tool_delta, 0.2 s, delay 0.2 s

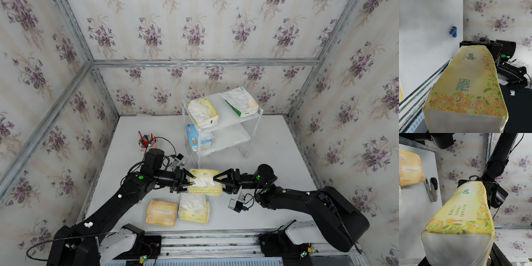R 72 676 312, -100 -3 -2, 3 -100 1, 51. L -10 667 302, 96 28 -4, 28 -96 2, 37. Camera 874, 1 77 64, 100 -1 0

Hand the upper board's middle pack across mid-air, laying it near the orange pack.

R499499500500499500537 L505497500501504501484
